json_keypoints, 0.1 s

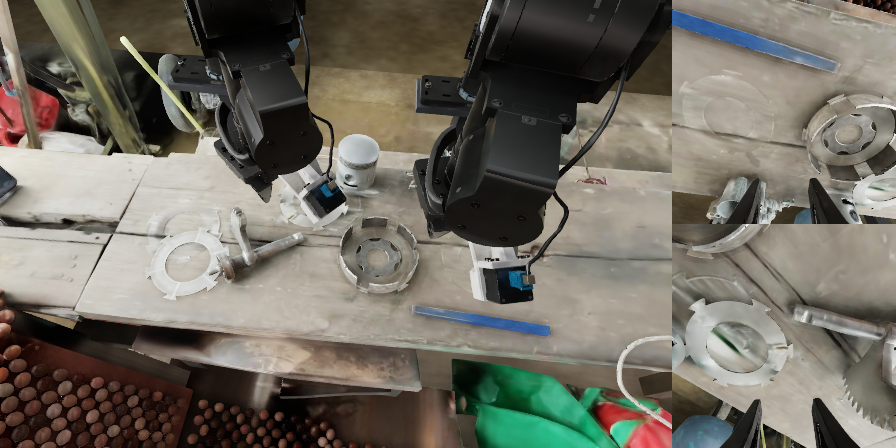R 287 -65 62, -4 -3 -100, 76 -65 -1, 39. L 335 153 83, -6 0 -100, 24 -97 -2, 35. Camera 574 52 430, -54 -7 -84, -13 99 0
{"right": {"points": [291.5, -61.4, 182.2, 264.4, -46.2, 62.6, 309.0, -84.4, 62.1]}, "left": {"points": [342.4, 152.4, 202.8, 342.0, 126.1, 82.4, 328.5, 179.8, 83.5]}}

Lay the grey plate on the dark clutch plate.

{"right": {"points": [296.0, -52.0, 157.9, 272.7, -33.9, 37.9, 317.6, -73.0, 38.0]}, "left": {"points": [339.9, 215.2, 246.8, 340.4, 189.2, 126.4, 329.0, 243.2, 127.3]}}
